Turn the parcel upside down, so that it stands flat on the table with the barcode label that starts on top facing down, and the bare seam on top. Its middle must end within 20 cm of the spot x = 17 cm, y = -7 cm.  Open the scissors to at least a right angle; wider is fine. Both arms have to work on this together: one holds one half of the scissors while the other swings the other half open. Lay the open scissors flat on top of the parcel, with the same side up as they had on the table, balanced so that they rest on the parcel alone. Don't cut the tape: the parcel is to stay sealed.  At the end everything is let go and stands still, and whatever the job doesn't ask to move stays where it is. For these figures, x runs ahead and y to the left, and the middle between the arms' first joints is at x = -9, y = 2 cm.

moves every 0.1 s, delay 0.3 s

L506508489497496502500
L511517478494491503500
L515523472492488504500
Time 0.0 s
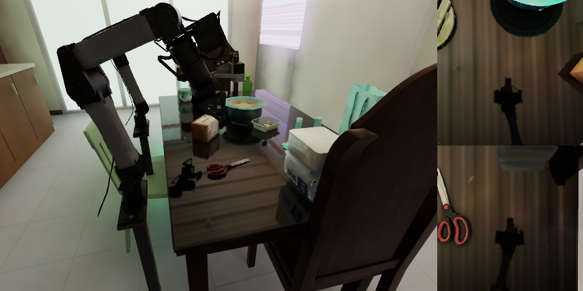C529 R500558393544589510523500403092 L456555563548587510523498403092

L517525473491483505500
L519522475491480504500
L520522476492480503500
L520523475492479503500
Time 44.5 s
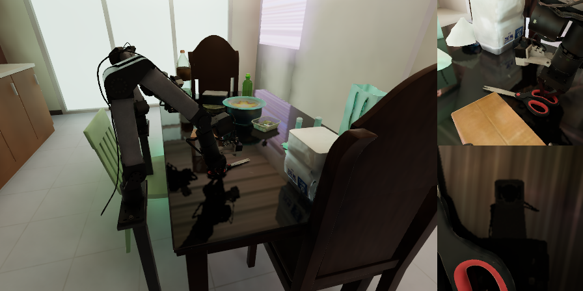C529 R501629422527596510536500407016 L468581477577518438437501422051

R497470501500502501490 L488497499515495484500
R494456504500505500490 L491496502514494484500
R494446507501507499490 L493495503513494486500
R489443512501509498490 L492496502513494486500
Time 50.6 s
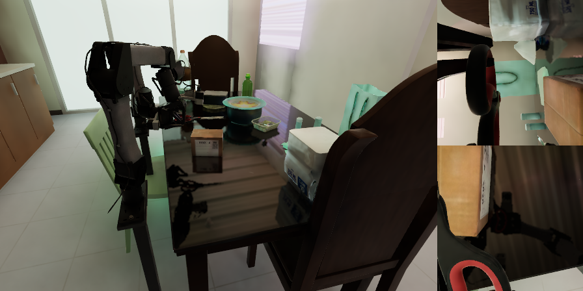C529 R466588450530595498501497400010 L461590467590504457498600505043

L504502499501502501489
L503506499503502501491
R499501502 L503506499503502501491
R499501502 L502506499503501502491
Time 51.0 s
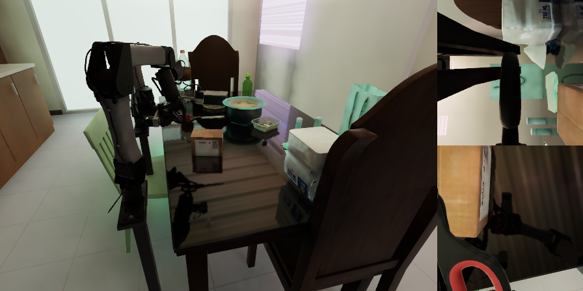C529 R466588450531595498501497400010 L462586466590499456501600500010

R502501498500491502490 L501506499502501502491
R505501495500482502490 L501506499502501502491
R508502491500475502490 L500506499503501502491
R507503490500470502490 L499507499503501502491
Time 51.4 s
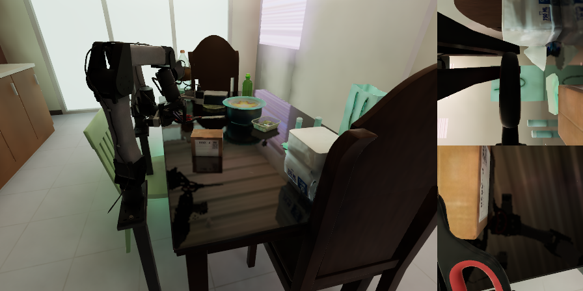C529 R467587450531595497500497400010 L463586466589499454501600500010

R509503492500469502490 L499507500503500502491
R510503495500468502490 L499507501503499502491
R511504497500468502490 L500507502503499501491
R511504498501468502490 L500505502
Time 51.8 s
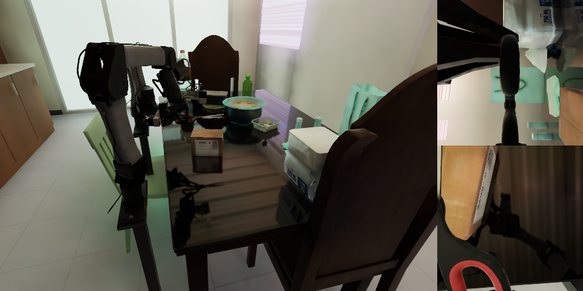C529 R469587447531595503521496402010 L463586465588499453501600499010

R512504499501468502490 L500505502503499500491
R513504500501467502490 L499505502503499500491
R513504502502467502490 L499505502503499500491
R512504502502468502490 L499505501503499500491
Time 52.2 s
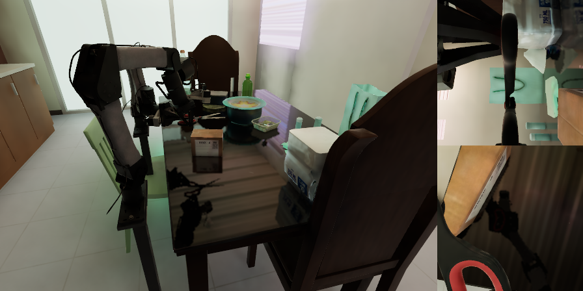C529 R474587444528596510547496412010 L463586465588499453500600498010

R512504503502468503490 L499504501503500500491
R512504505502468503490 L500504501503500500491
R512505507502468503490 L500505501503500500491
R512504509501467503490 L500505501
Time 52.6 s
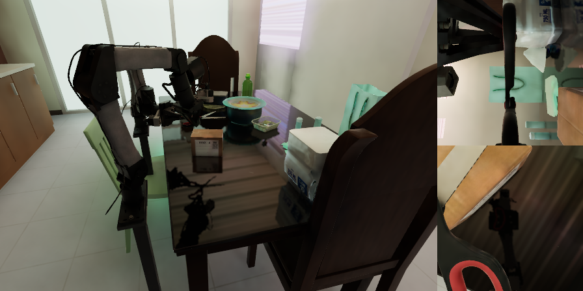C529 R479587443523596518571496429010 L463586465589499454500600498010

R512504511501467504490 L499504501
R512504512501467504490 L500504501
R510504511501467504490 L499504500
R508504510501467504490 L499504499
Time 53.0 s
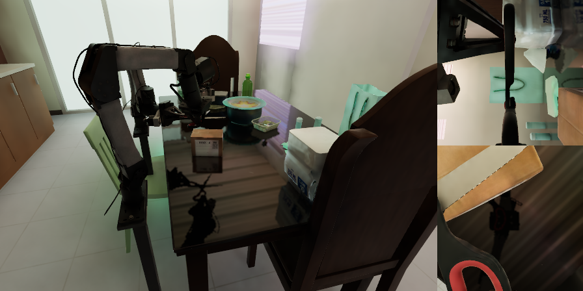C529 R484587443517596524587496452010 L463586465589499454500600499010

R507504511501468505490 L498503498
R507504512501468505490 L499503498
R505504512501470505490 L498503497
R502505511501473506490 L498503497
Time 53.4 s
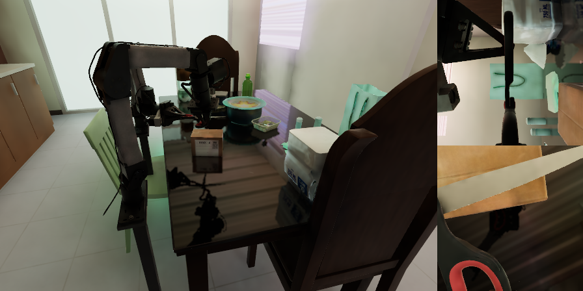C529 R489587446509596527598496480010 L464586466590499456500600499010

R499505509500477506490 L498503497
R497505508500480507490 L499502497
R496505507500482507490 L499502497
R496505507500482508490 L499501497
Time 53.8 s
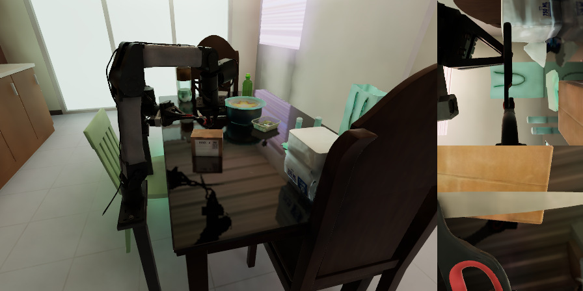C529 R494587450502596528600495507010 L464586467590500456501600500010

R495506506501485508490 L499501498
R494506504501490508490 L499501498
R492506503501495508490 L499501498
R491505502501498508490
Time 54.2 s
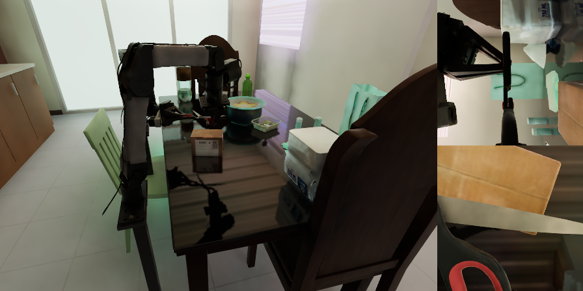C529 R496587452498596527597495526010 L464586466589500455501600501010

R492505502501499508490
R493505502501500508490
R493505502501500508490
R492505502501500508490
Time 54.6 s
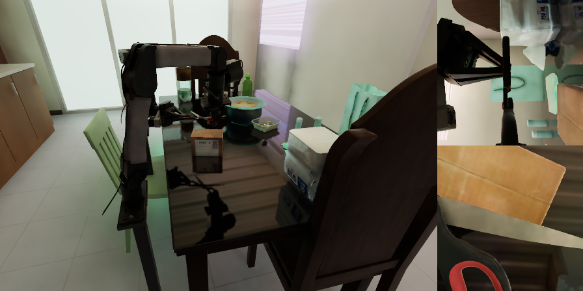C529 R496587452496596527595495532010 L463587466589500454501600501010

R492504502501501508490
R491501502502501506490 L501498501
R492500502502501505490 L501497501
R492499502502501505490 L501496501
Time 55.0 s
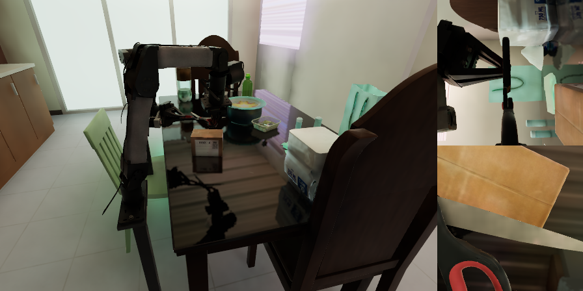C529 R496588452494596526594497533010 L463588466589501454500600502010

R492499502502501505490 L501496500
R492499502502501505490 L501496500499499499540
R492499502502501504490 L501496501499499499540
R494499501501501503490 L501494501497498499528
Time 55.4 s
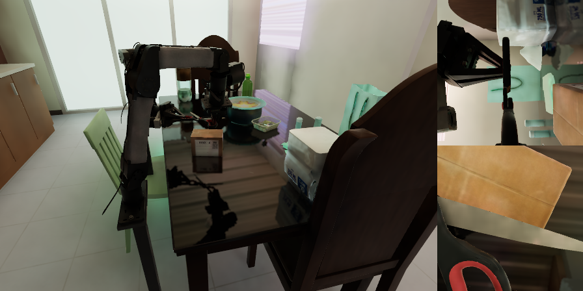C529 R496588452493596526594498533010 L463588466589502454499600502010

L502486503494497498500
R499500498 L503486504494497498500
L502486503494498498500
L502487503494498498500
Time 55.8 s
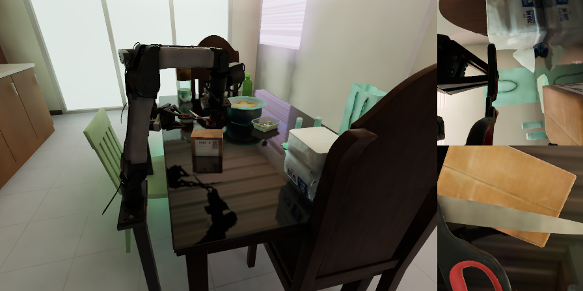C529 R494588453490595528595501532010 L463591465588506452497600507050

L492487508494498498500
L483488513494498498500
R502501498 L471490519495498498500
R507501499499499496490 L465493522496498499500
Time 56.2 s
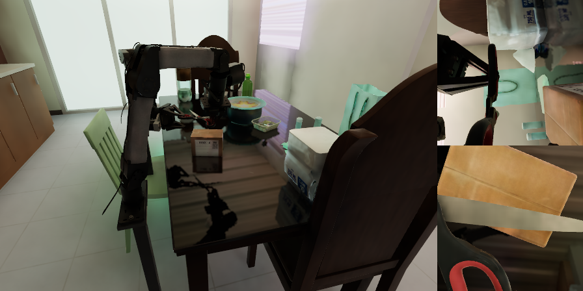C529 R494588453489595528595502531010 L463591465588505452498600507050

R522507510499498493490 L468495518497499499500
R532513520499497491490 L476495516497498500500
R535515522498497491490 L487493513496497499500
R535526521497496491490 L494490509494497499500
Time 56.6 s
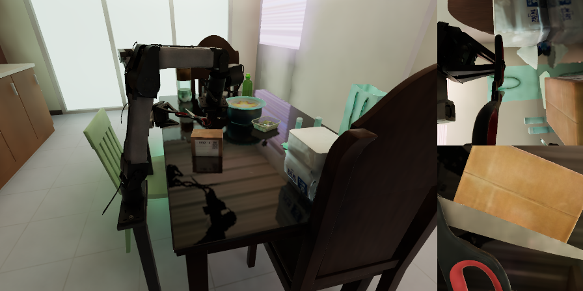C529 R491588453484595528595507532010 L454589469588503452499600506050

R532529519497495491490 L498488506493497498500
R532529517497495490490 L499487504493498498500
R529523513497496489490 L499487503493499498500
R524521508498496489490 L499487503493499498500
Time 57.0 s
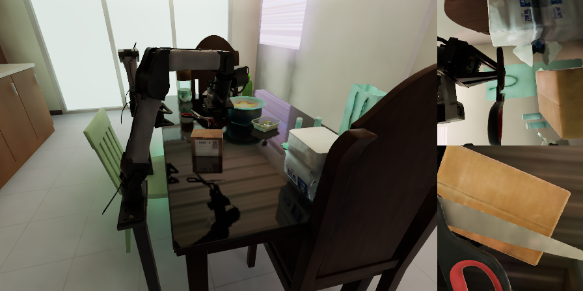C529 R497591458484595528594506533010 L449591472588506453498600509050

R521520505498497489490 L499487503493499498500
R518519502497497491490 L499487502493499498500
R515522500496497492490 L499487501493500498500
R515522500496497492490 L499489500494500499500
